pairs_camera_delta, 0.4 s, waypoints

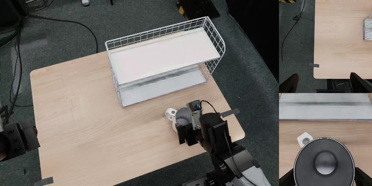R 181 107 750, -24 -29 93, 94 -30 15, 92. L -301 106 492, -16 -2 99, 94 -31 14, 91. Camera 812, 0 -44 -90

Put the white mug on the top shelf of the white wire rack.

R: position x=-8 y=-10 z=+29 rotation rx=-1.0 ry=+0.2 rz=-0.7 grip=+1 | L: position x=+0 y=+0 z=+0 rotation rx=+0.1 ry=+0.0 rz=+0.0 grip=+1
